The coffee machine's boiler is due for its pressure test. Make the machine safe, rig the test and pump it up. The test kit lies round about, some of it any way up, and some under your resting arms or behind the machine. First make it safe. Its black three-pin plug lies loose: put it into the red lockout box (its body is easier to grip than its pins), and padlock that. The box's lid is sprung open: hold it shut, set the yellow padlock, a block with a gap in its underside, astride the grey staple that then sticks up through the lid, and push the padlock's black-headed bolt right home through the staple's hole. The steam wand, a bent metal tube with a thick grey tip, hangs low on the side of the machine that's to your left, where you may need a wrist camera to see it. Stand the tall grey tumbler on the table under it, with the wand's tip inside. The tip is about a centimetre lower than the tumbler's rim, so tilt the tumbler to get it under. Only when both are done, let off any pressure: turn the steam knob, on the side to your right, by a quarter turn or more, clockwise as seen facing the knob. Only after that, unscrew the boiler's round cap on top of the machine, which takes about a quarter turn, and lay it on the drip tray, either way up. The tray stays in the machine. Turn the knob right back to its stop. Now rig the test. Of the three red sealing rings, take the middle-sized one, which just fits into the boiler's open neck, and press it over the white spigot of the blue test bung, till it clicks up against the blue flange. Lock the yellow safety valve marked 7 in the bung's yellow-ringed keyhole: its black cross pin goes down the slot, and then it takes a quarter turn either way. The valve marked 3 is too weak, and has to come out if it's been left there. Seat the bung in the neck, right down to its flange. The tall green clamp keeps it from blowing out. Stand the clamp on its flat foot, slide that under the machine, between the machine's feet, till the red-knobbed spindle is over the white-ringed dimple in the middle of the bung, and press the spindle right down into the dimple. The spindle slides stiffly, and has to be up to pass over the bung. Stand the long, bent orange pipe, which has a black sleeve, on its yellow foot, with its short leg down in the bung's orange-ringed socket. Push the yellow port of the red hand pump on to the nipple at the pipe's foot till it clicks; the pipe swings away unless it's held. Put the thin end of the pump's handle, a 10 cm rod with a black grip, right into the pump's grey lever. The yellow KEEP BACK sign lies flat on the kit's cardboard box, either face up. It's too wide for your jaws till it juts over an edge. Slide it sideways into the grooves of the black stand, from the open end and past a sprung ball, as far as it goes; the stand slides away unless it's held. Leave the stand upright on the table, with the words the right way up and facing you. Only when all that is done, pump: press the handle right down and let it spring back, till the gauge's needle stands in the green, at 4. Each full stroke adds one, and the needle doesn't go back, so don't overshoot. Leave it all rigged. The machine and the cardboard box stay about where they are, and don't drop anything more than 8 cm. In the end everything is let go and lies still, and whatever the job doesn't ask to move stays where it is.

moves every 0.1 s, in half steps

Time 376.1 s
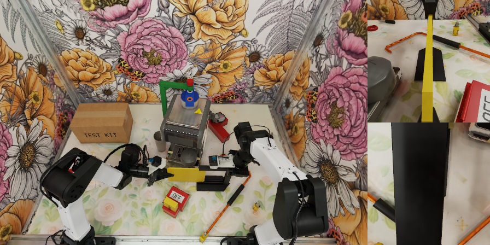C550 R547693343475597501502499600014 L490698345597524500499500400005

L531494514501488499495
L534494513501490499495
L536494515501490499495
L538494515500492500495
